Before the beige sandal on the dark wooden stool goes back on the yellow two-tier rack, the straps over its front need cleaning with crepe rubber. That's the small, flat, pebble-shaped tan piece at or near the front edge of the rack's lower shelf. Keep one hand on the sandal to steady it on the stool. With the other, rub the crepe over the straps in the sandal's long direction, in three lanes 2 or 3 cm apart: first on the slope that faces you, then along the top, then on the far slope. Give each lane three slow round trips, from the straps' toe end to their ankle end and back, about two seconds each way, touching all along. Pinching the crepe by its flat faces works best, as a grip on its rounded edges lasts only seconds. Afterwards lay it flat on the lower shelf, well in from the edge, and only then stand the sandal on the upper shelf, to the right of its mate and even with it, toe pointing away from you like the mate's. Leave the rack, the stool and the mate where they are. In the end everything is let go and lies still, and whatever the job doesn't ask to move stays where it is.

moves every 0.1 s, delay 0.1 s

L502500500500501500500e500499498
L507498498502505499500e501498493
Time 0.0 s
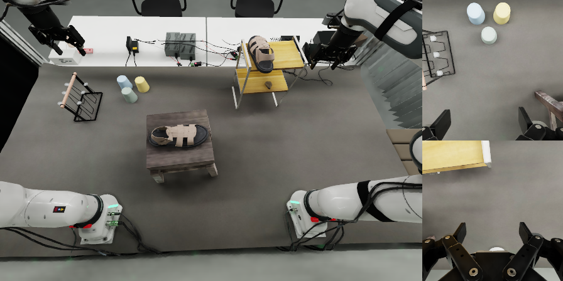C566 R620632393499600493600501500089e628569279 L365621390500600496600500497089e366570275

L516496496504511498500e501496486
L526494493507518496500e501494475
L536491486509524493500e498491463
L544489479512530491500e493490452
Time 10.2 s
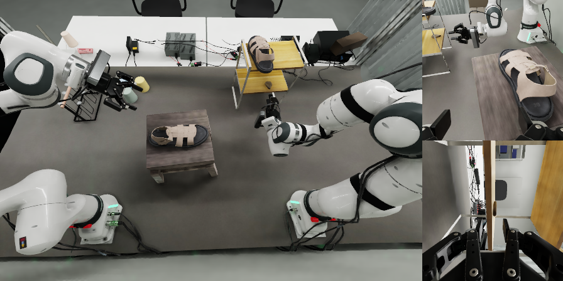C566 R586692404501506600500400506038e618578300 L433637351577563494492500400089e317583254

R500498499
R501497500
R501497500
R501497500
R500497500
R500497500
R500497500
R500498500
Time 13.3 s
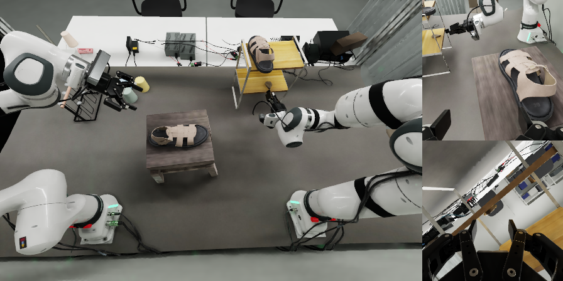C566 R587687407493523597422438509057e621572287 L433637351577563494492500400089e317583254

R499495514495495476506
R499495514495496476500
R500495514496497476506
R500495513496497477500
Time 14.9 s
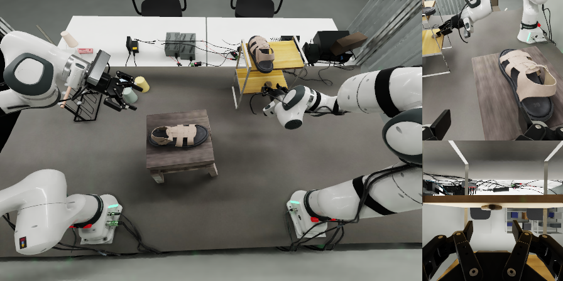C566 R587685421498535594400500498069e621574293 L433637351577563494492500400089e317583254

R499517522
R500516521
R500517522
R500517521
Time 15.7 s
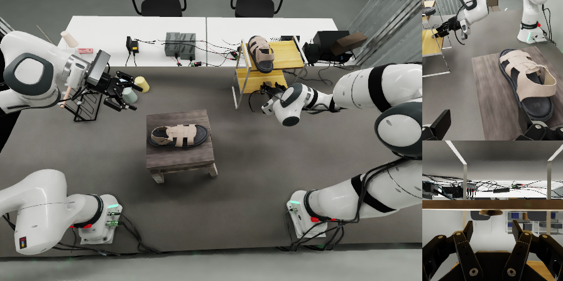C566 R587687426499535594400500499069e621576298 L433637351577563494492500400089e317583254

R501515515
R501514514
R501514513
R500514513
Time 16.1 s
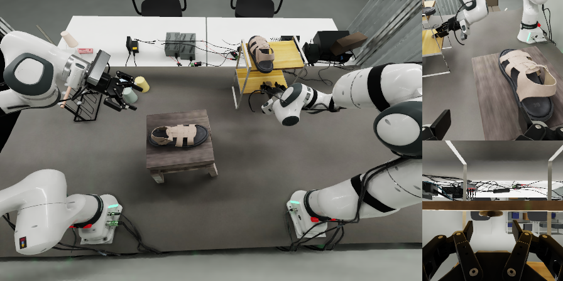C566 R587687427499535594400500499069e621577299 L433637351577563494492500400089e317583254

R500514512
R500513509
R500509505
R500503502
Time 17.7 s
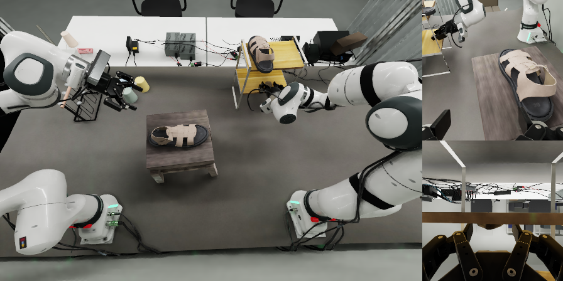C566 R587691431499536593400500499069e621579303 L433637351577563494492500400089e317583254

R501499497
hold
hold
hold
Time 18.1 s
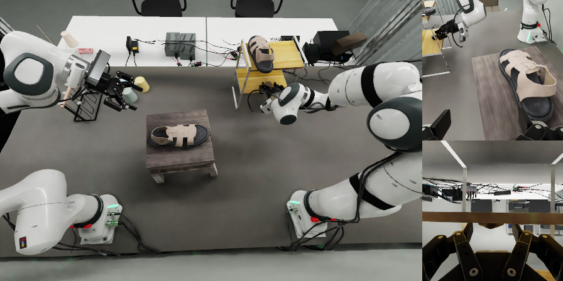C566 R587691429500536593400501499069e621579302 L433637351577563494492500400089e317583254

hold
hold
R499499501500500501460
R499499501500500501460
R499499501500500501460
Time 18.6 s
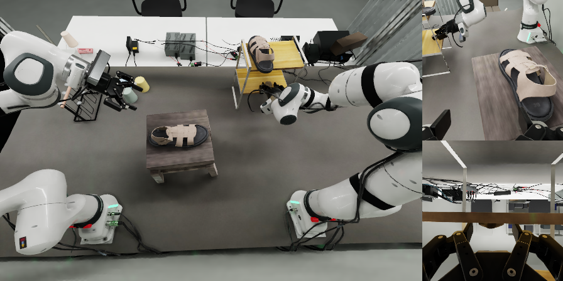C566 R587691429499536593400501499061e621579302 L433637351577563494492500400089e317583254

R500500501499501501465
R501501501499501501481
R500501501499501501481
R500501501499501501481
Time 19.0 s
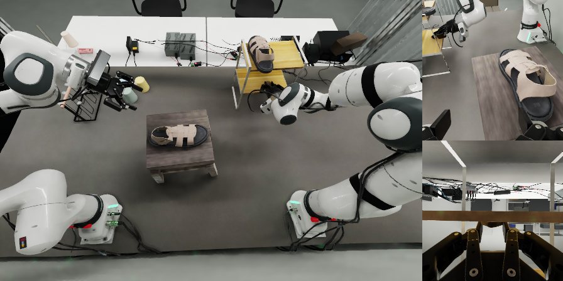C566 R587690429499535593400500499037e621579302 L433637351577563494492500400089e317583254

hold
hold
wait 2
R501500500500502500490
R501500498500504500490
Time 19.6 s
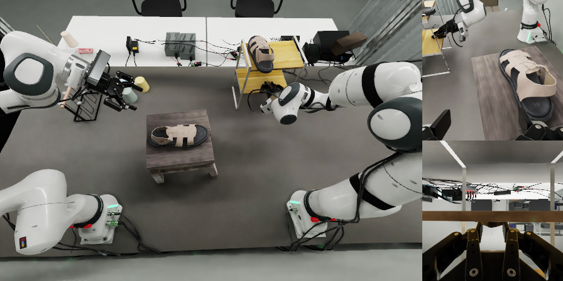C566 R587690429500536593400500500037e621579302 L433637351577563494492500400089e317583254

R501499494500508499490
R501499490500511498490
R500498485501515498490
R500498482501517497490
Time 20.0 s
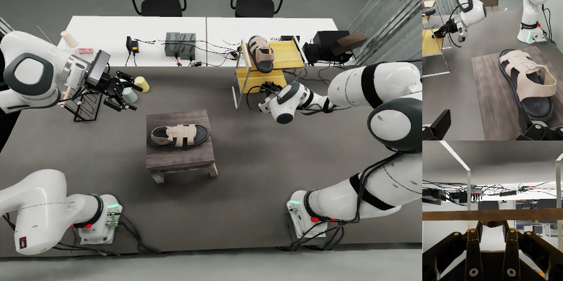C566 R588690429508538592400498509037e620579302 L433637351577563494492500400089e317583254

R500498483502513497490
R502499483501511496490
R505499484501511496490
R506499484501511496490
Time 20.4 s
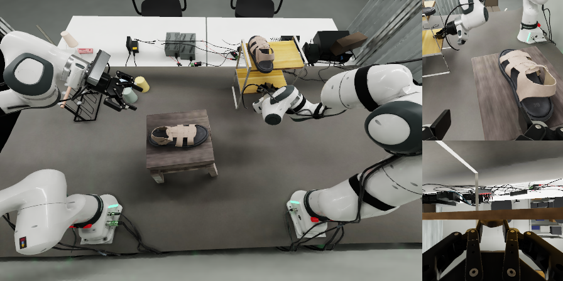C566 R587690426521538590403497524037e617579301 L433637351577563494492500400089e317583254

R505500483501511496490
R504501483501511496490
R503501486501508496490
R503501489501506496490
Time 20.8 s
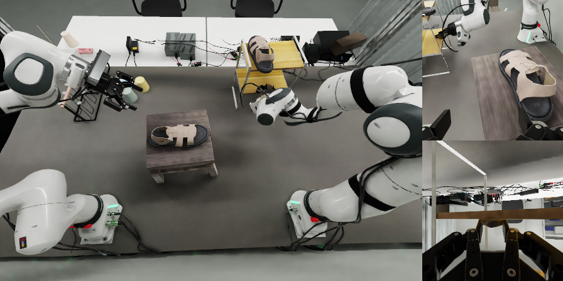C566 R588690423531538587406497535037e616579300 L433637351577563494492500400089e317583254

R503501491501505496490
R503501493500503496490
R502501494500502496490
R502501495500501496490
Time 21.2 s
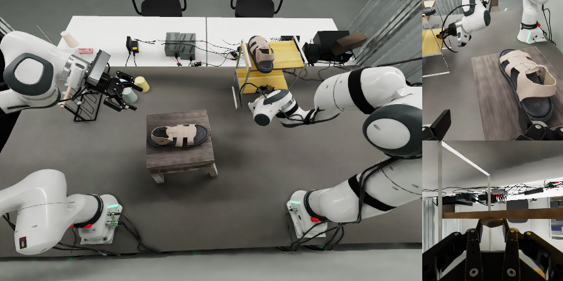C566 R588690421535538586408497539037e615579300 L433637351577563494492500400089e317583254

R502501496500501496490
R502501496500501496490
R502501496500501496490
R501501496501501497490
R500501497
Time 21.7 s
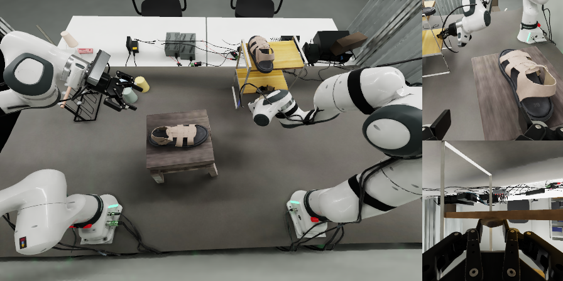C566 R589690420536537585408499540037e615579300 L433637351577563494492500400089e317583254

hold
hold
hold
R500500502
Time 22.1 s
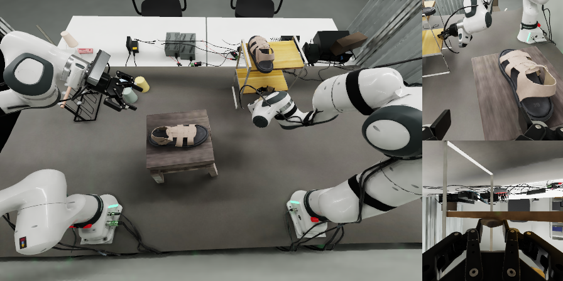C566 R589690420537536586408500540037e614579300 L433637351577563494492500400089e317583254

hold
R500500502
R500500502
R500500502
R500500502
R500500502
R500500502
R500500502
R500500502
R500500502
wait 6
R499500500500499500530
R499500500500499500530
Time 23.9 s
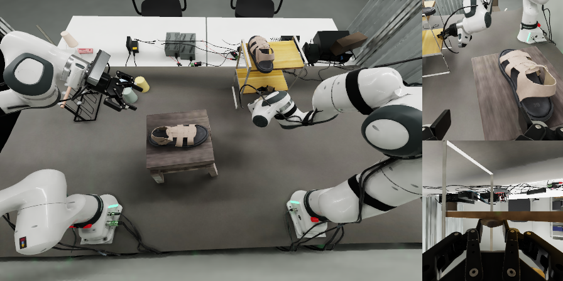C566 R589690420537536586408500540037e614579300 L433637351577563494492500400089e317583254

R499500500500499500530
R499500500500499500521
R499500500500499500508
hold
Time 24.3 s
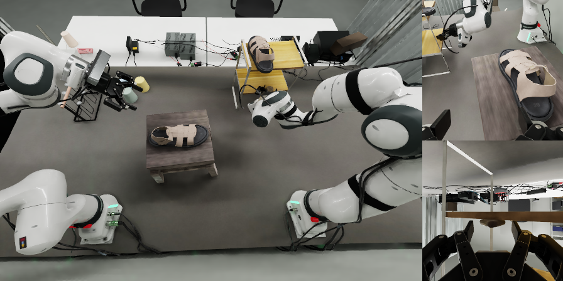C566 R589690420537536586408500540067e614579300 L433637351577563494492500400089e317583254

hold
hold
hold
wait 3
R499499496
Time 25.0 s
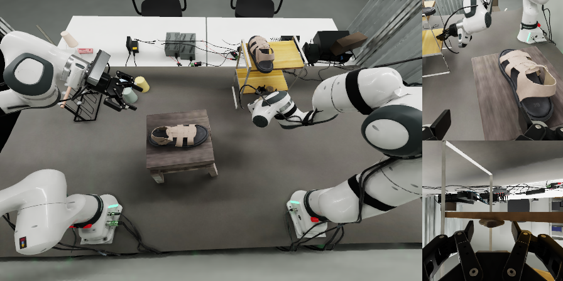C566 R589691420537536586408500539067e614579300 L433637351577563494492500400089e317583254

R498498493
R494497483
R490495474
R487493465501501502495
R488491461502502503495
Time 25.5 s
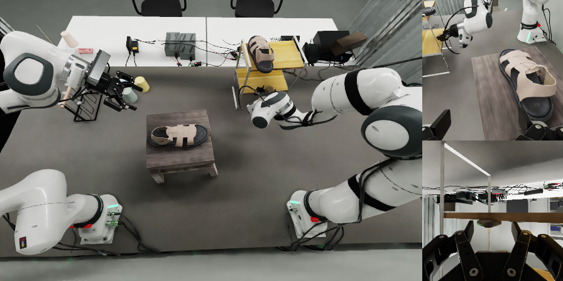C566 R586691418535536586408499538067e614579300 L433637351577563494492500400089e317583254

R495491464502503503495
R500491468504504507500
R504490473507505512500
R506490478510506517500
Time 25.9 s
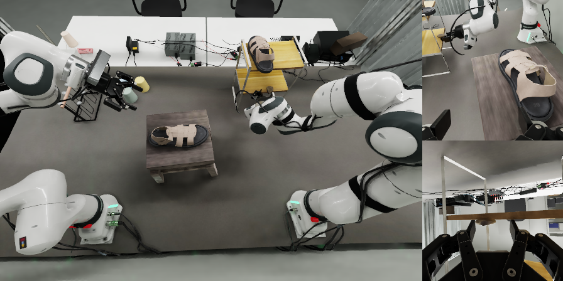C566 R582691412533537587408492538062e613577296 L433637351577563494492500400089e317583254

R506490482512505519500
R506490486513504520494
R506490487514504521494
R507491489514504521491
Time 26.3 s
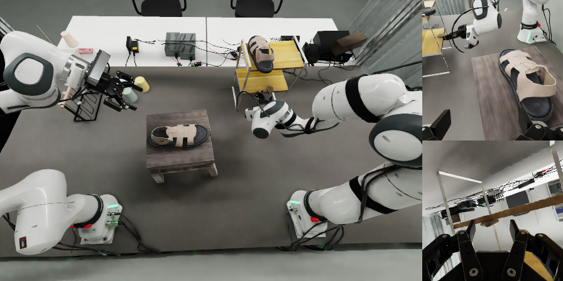C566 R582692409529535589414469541059e613576295 L433637351577563494492500400089e317583254

R508490489514504522500
R508490490514504522495
R508490490514504522500
R508491490514504522500
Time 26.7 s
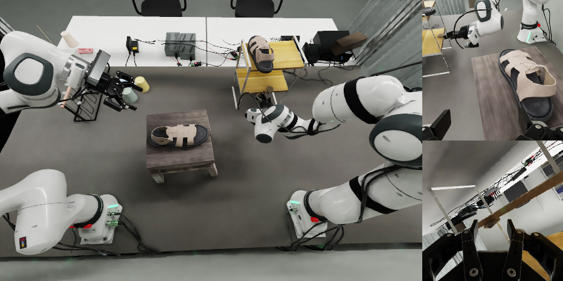C566 R582692408525530592426444538052e613576295 L433637351577563494492500400089e317583254

R507491490514504522500
R506492490514504522495
R505493491514504522495
R504495491514504522493
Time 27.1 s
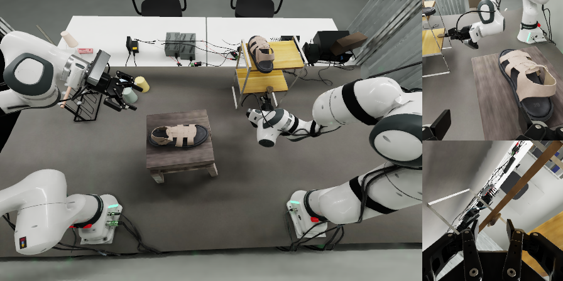C566 R583691407522524595444423532049e613576295 L433637351577563494492500400089e317583254

R503497492513504522500
R503499492513504522500
R502500493513503522500
R502500493514503522500
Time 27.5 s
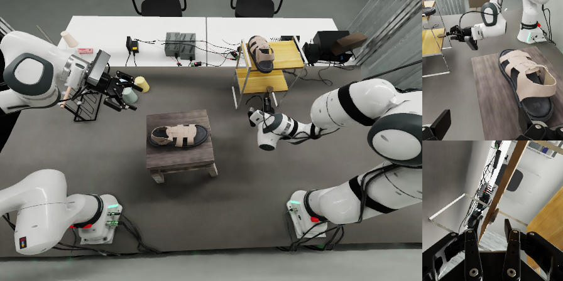C566 R584691405520517596467409523044e613577296 L433637351577563494492500400089e317583254

R502501493514503522500
R502501493513503520494
R501500493511503518494
R501499494509502514494
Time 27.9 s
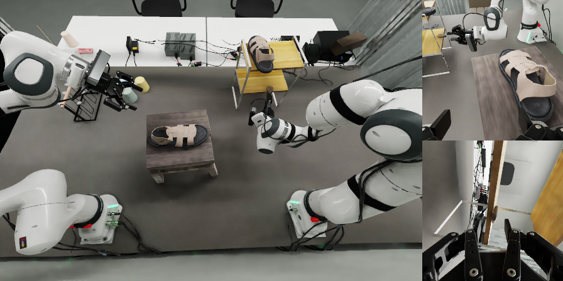C566 R584692405520510597490401512041e611579299 L433637351577563494492500400089e317583254

R500498494507502510500
R500496495505501505500
R500496495503501502500
R500496495
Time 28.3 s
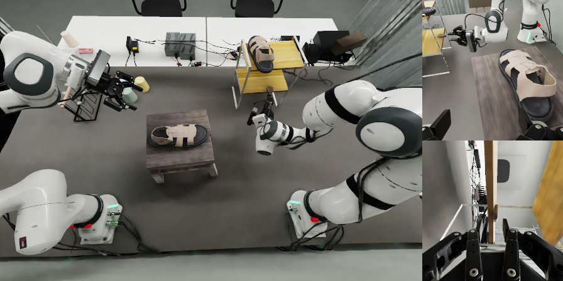C566 R584692404521507597501400507038e610580301 L433637351577563494492500400089e317583254

R500496495
R501496495
R501497495
R503499496
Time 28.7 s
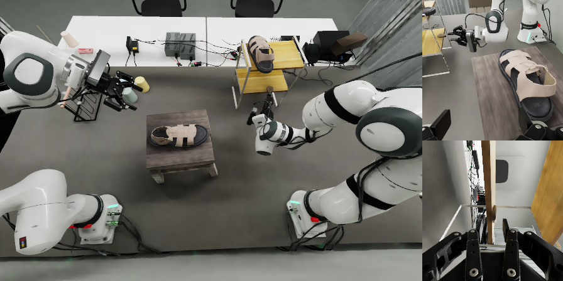C566 R584691404521506598501400506038e610580301 L433637351577563494492500400089e317583254

R503500497
R504500498
R503500499
R503500499
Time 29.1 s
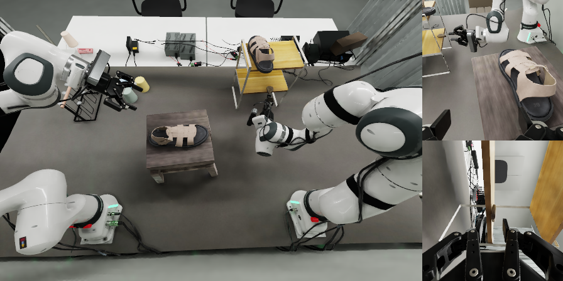C566 R584691403521505598501400505038e610580301 L433637351577563494492500400089e317583254

R502500500
hold
hold
hold
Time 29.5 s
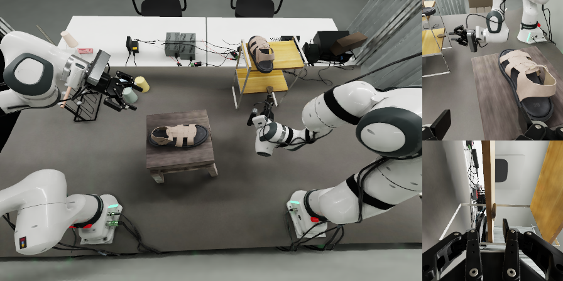C566 R585692403522506597501400506038e610580301 L433637351577563494492500400089e317583254

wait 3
R500499502 L499501498
R500499503 L499502495
R501499506 L499505489500502500484
R502499510 L498507483500503500484
R502499515500499500500 L498510475501505501469
R501499519 L497512470501506501484
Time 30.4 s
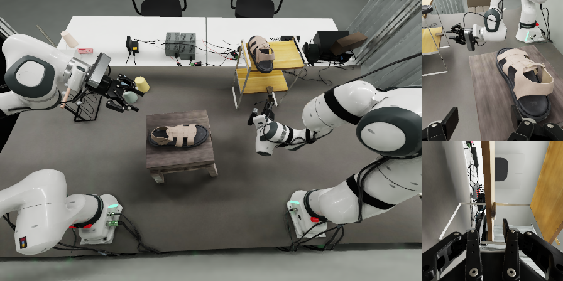C566 R586691404522505597501400505038e611580302 L433639348577563492491499400072e316583253

R500501521 L495513466501507501468
R499503523499496500500 L494514465501507501483
R499505523499496499500 L493513464501507501467
R499506523499496499500 L494513464501507501483
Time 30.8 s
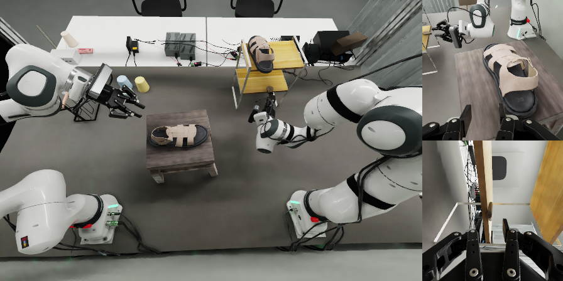C566 R587690407523505597502400504038e612580302 L432644340576564488486499401040e314585250

R498507520499496499500 L495513465501507502470
R496508517499496499500 L496514466501507502485
R495508513499497499500 L501515469501506502479
R495507511499497499500 L506516473501505501492
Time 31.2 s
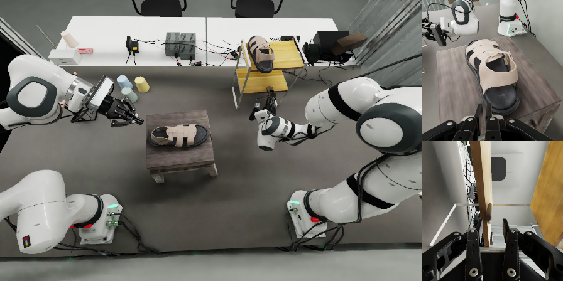C566 R588690410522504597502400504038e612581303 L432648331575565484480499402009e311587246

R495506510499497499500 L514517478501504501492
R495506509499497499500 L520518483
R495506509499497499500 L524517487
R496506508499497499500 L527516489
